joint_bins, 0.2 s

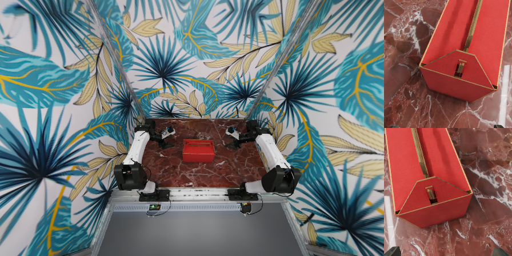R joints -3 82 77 -69 -47 -67, 295 -198 241, 21 72 -66, 95 -31 -4, 74. L joints 3 86 80 -71 48 70, 299 191 238, 17 -73 -66, -96 -28 5, 74. Camera -105 62 890, 63 -2 -78, -1 -100 2

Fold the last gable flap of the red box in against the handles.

126 124 126 130 130 136 223 130 124 126 130 125 121 223
